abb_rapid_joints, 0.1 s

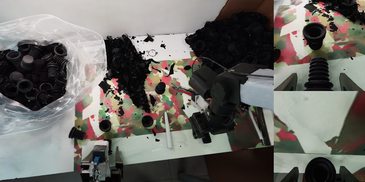R joints 24 105 61 -65 -5 17, 202 -202 21, -33 -4 -94, 12 -99 0, 64. L joints -79 89 17 8 -54 -58, 178 117 18, 85 -10 -52, -11 -99 0, 65. Camera 148 48 541, 39 -7 -92, -9 -100 4
T_ROB_R: MoveAbsJ [24.2,104.7,60.9,-64.7,-5.5,16.6], vmax, fine, tool0;
T_ROB_R: g_MoveTo 63.9;
T_ROB_L: MoveAbsJ [-78.6,88.5,16.9,8.5,-54.3,-58.1], vmax, fine, tool0;
T_ROB_L: g_MoveTo 64.9;

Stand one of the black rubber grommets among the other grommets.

T_ROB_R: g_MoveTo 64.4;
T_ROB_L: MoveAbsJ [-79.1,88.7,16.5,8.7,-55.6,-58.5], vmax, fine, tool0;
T_ROB_L: g_MoveTo 64.5;
